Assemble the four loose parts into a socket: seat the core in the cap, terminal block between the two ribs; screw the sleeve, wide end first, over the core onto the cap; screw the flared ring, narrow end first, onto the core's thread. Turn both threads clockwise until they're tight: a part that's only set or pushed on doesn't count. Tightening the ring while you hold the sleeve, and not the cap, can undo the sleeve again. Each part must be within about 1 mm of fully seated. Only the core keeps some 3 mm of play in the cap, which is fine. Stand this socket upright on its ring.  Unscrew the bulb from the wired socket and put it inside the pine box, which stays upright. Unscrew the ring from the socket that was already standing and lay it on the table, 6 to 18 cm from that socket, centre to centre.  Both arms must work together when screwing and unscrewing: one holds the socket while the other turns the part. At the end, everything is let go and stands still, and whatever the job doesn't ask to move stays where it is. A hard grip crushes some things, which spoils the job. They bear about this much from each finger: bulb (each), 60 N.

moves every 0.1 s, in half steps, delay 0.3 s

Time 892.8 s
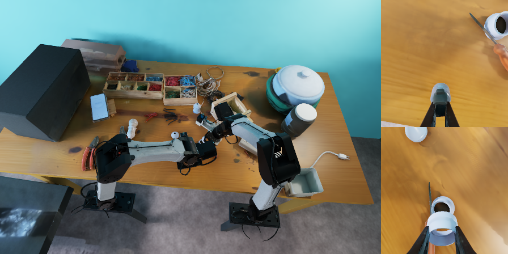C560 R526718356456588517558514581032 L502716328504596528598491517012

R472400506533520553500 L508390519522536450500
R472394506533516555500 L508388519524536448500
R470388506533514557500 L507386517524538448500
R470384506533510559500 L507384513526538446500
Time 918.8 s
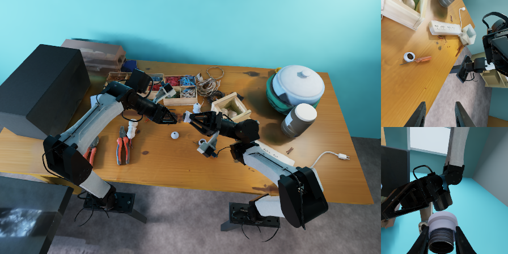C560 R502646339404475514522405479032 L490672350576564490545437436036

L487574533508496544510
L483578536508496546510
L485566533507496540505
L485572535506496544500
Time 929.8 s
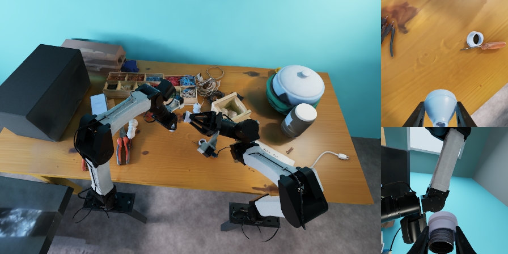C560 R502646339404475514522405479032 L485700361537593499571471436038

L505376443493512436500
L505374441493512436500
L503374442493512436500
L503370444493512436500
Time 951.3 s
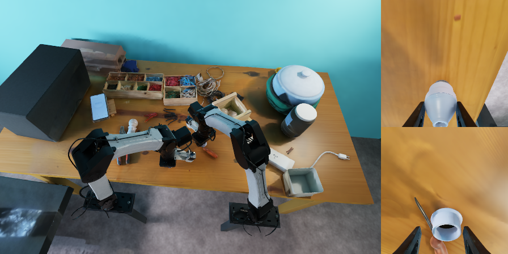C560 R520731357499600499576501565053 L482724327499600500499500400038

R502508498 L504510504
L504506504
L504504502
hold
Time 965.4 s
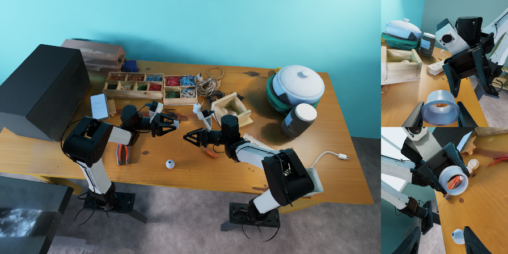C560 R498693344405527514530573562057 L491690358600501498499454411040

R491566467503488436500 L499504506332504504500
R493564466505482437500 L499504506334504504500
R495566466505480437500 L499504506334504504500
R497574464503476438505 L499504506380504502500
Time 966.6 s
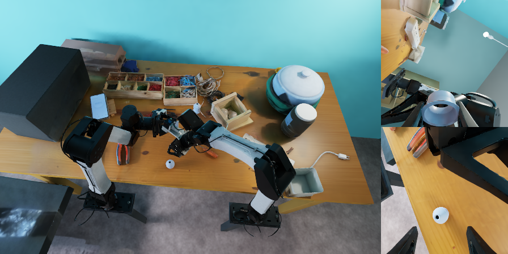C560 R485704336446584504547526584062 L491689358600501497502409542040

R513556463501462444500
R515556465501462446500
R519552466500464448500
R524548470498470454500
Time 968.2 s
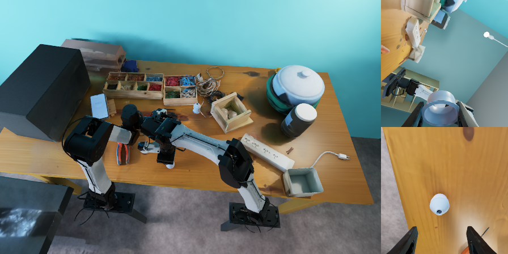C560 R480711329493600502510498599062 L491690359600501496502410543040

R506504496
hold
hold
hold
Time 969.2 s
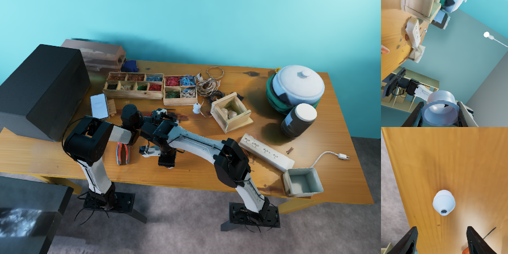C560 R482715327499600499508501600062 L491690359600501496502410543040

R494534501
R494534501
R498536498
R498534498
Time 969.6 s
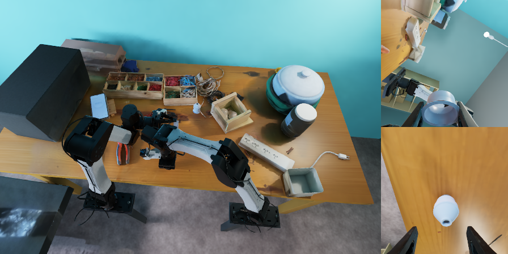C560 R482720326499600499508501600062 L491690359600501496502410543040

R500532496
R498532496
R500528496
R500522498
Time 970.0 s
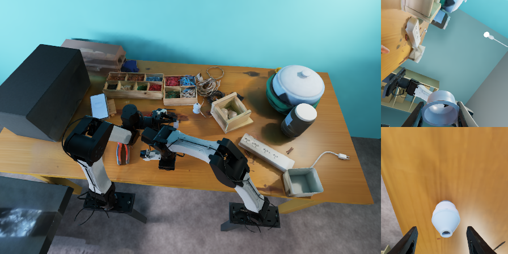C560 R482723326499600499508501600062 L491690359600501496502410543040

R502516498
R502514498
R504514498
R504514498
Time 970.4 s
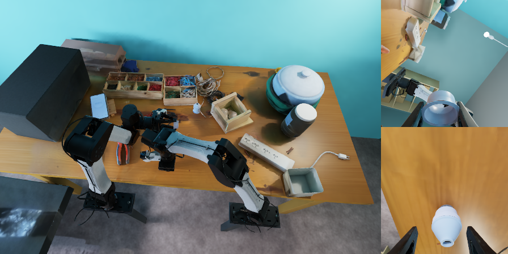C560 R481725326499600500507501600062 L491690359600501496502410543040

R504510498
R502506500
hold
hold
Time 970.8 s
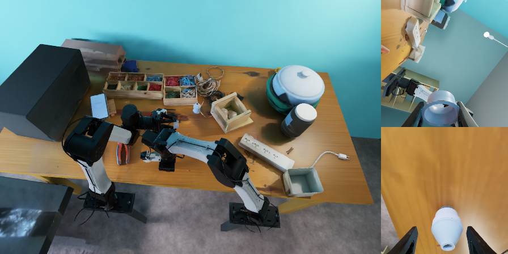C560 R481726326499600499507501600062 L491690359600501496502410543040

hold
hold
hold
hold
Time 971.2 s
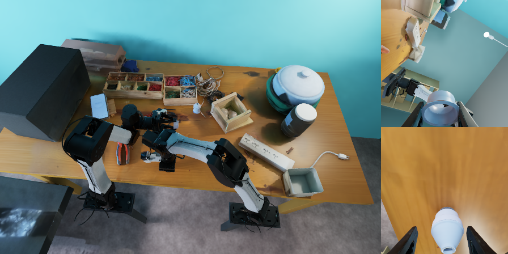C560 R481727326499600499507501600062 L491690359600501496502410543040

hold
R500498500
R500498502
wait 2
R500498502
R500498504
R500498504
hold
R498498504
R498498504
R498498504
R498496504
R498496504
R498496504
R500498504
R500498502
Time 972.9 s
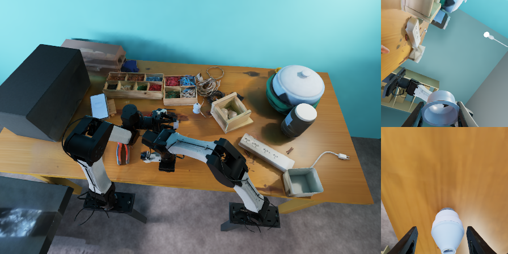C560 R481727326499600499507501600062 L491690359600501496502410543040

hold
hold
hold
R500500498500500498460
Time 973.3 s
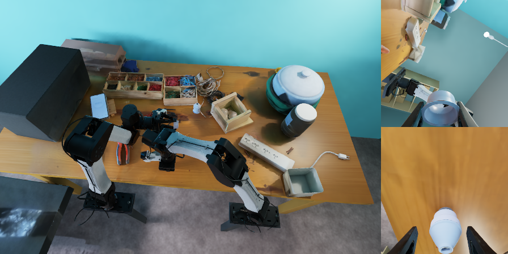C560 R481727326499600499507501600062 L491690359600501496502410543040

R500500498500500498460
R500500498500500500460
R500502500500500500462
R500502500500500500462
R500502500500500500462
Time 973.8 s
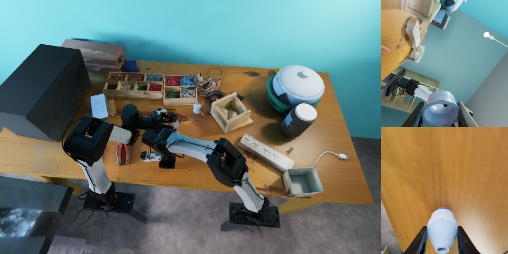C560 R481727326499600499507501600038 L491690359600501496502410543040

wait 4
R500484500
R500468500
R504452504499504508490
R507440509497510516490
R515442515496518528490
R522438520495526541490
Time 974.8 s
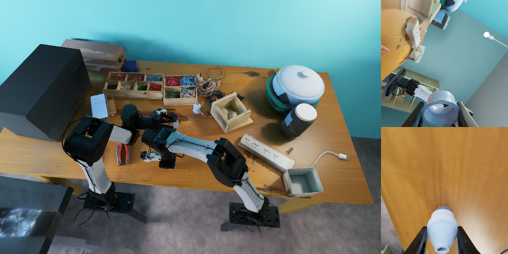C560 R481725326499600499507501600038 L491690359600501496502410543040

R518440523496528549490
R504444528499530556490
R495448531501528560490
R493448531501526562490
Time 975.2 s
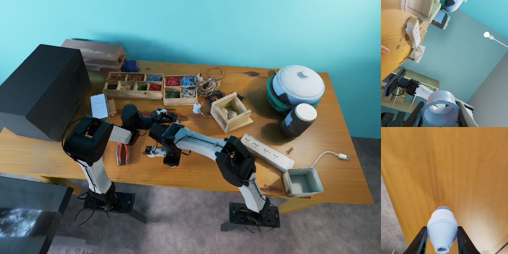C560 R487721328488599495517507598038 L491690359600501496502410543040

R489444533503526564490
R489440537506524566490
R491436537508522568490
R491432539510520569490
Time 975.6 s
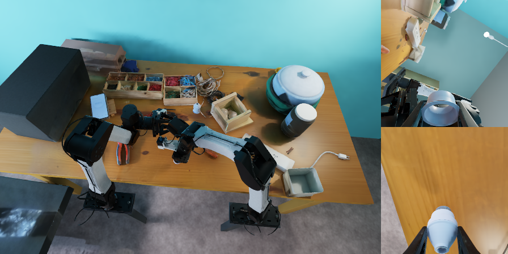C560 R492718332466594496529515594038 L491690359600501496502410543040

R493430541512516569490
R493426541514514571490
R494422543518510571490
R498418542522508570490
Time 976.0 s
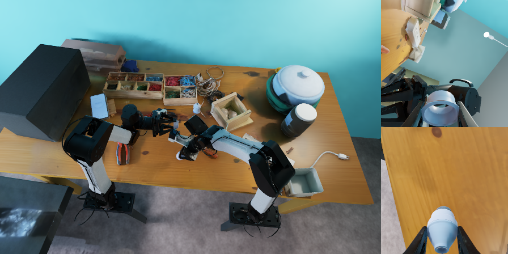C560 R496716336443582501536524590038 L491690359600501496502410543040

R500414544526504570490
R504410544530502572490
R508406544534498569490
R511402541538494569490
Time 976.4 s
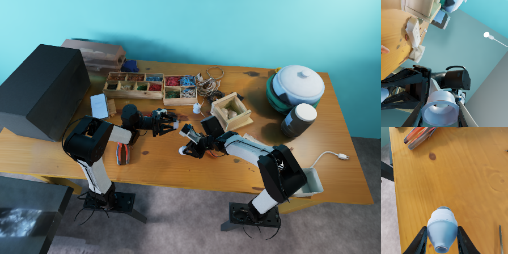C560 R500713341424564509537531588038 L491690359600501496502410543040

R516398543544488567490
R519404541545482562490
R525414536549476554490
R530418528550472548490
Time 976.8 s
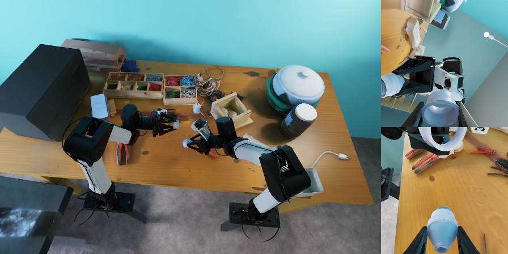C560 R505706348409538518531532590038 L491690359600501496502410543040

R530416522554468542490
R530416520557466535490
R503424512548470526490
R484434503540478517490
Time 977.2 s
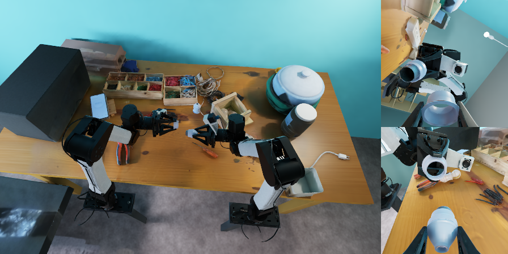C560 R510700355402514515518523596038 L491690359600501496502410543040

R473448494529486512490
R471462492521490508490
R474472496515494507490
R476476502512496505490
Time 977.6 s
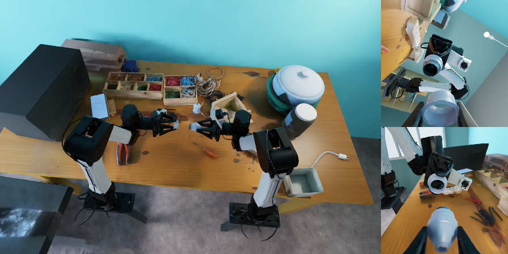C560 R511693359400503507507508599038 L491690359600501496502410543040

R480474504512498505490
R480476504510500503490
R482478503508500503490
R484480503508502503490
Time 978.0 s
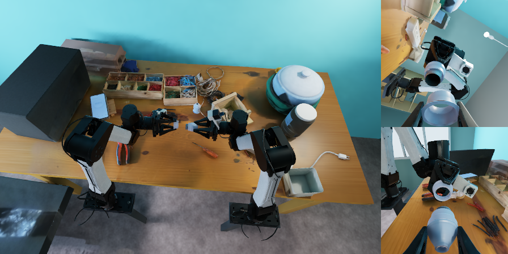C560 R508693358400501503503505600038 L491690359600501496502410543040

R488482505508502503490
R493484507506502503490
R495484508506504503490
R495482506508504503490
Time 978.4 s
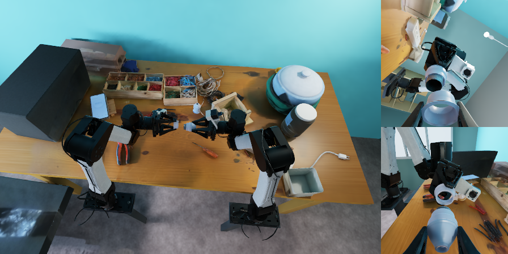C560 R506692357400501502502504600038 L491690359600501496502410543040

R495480506508504503490
R495482506508502503490
R496484504506502501490
R498488502
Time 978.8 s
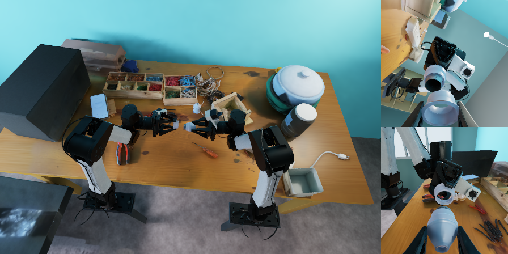C560 R506692358400501502502504600038 L491690359600501496502410543040

R500494500
R500496498
R500496498
R502496498
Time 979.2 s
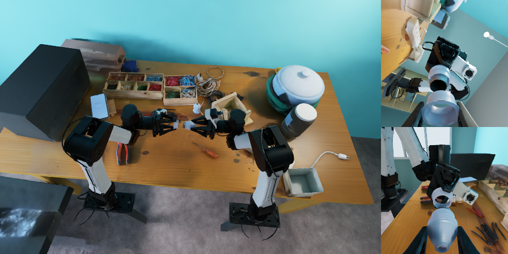C560 R505691358400500503503502600038 L491690359600501496502410543040

R502496498
R502496498
R502496498
hold
hold
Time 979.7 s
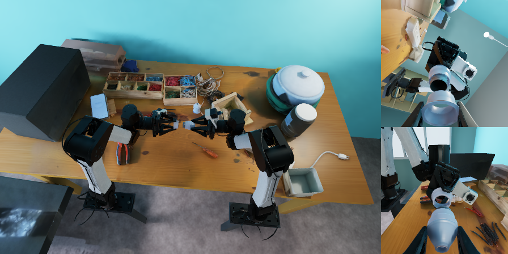C560 R505690358400500503503502600038 L491690359600501496502410543040

hold
hold
L508500501
L516500501
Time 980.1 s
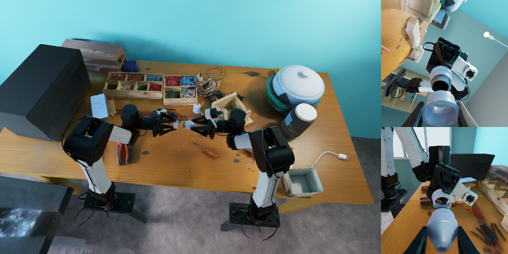C560 R505690358400500503503501600038 L491690359600501496502410543040

L520500500
L522502502
L524502502
L522504502
L518504502
L516504503
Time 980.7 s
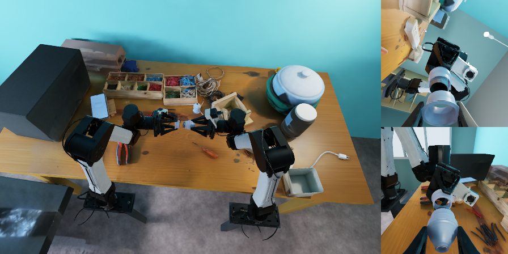C560 R505690358400500503503501600038 L493690359600501496502409542040

L512506503
L510506503
L508504503
L508504501
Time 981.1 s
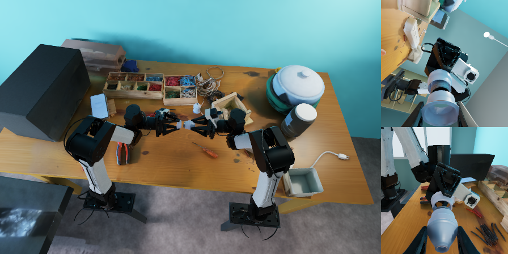C560 R505690358400500503503501600038 L494690359600501497502409542040

L508502501
L508504501
L506504501
L502502502
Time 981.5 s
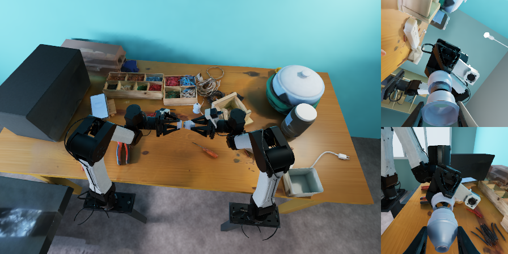C560 R505690358400500503503501600038 L495690359600501497502409542040

hold
hold
L506498499
L512498499
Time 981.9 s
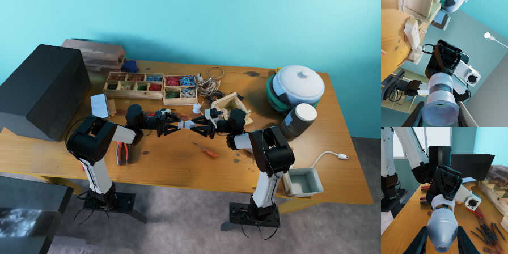C560 R505690358400500503503501600038 L495690359600501497502410543040

L514498499
L508500499
hold
hold
